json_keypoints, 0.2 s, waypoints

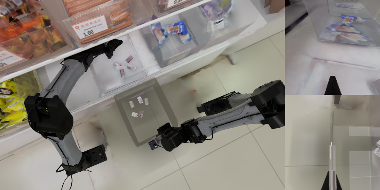R -26 1 -106, 4 51 -86, 100 5 7, 4. L 471 14 34, 19 -90 -39, -98 -21 1, 0. Camera 69 53 625, 19 -7 -98, -37 -93 0
{"right": {"points": [-30.6, -60.0, -3.1, -38.1, 0.6, -107.0, -14.2, 1.9, -105.3]}, "left": {"points": [448.7, 122.2, 80.6, 461.1, 11.7, 34.3, 480.7, 15.8, 34.1]}}

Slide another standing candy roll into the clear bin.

{"right": {"points": [-29.9, -60.0, -5.0, -33.5, 0.8, -108.8, -13.6, 1.6, -107.1]}, "left": {"points": [447.0, 120.8, 80.8, 459.4, 10.4, 34.3, 479.0, 14.4, 34.1]}}
